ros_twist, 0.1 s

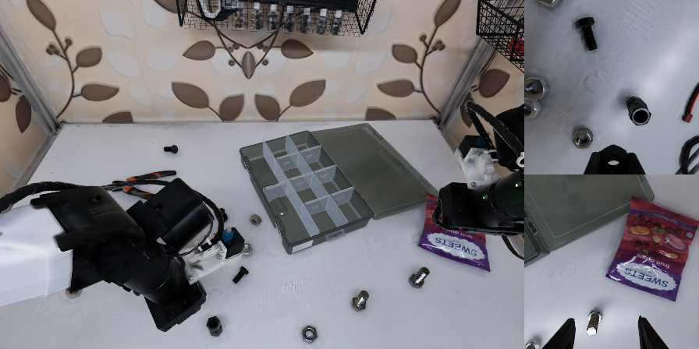R 296 -345 142, 40 -6 -91, -14 -99 0, 50. L 192 91 88, 7 -18 -98, -84 -55 4, 20. Camera 10 -13 571, 68 -2 -74, -3 -100 0

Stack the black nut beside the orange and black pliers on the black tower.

right_twist: {linear: {x: 0.000, y: 0.000, z: 0.000}, angular: {x: 0.00, y: 0.00, z: 0.00}}
right_gripper: {position: 0.049}
left_twist: {linear: {x: -0.026, y: -0.032, z: -0.018}, angular: {x: 0.00, y: 0.00, z: 0.00}}
left_gripper: {position: 0.008}
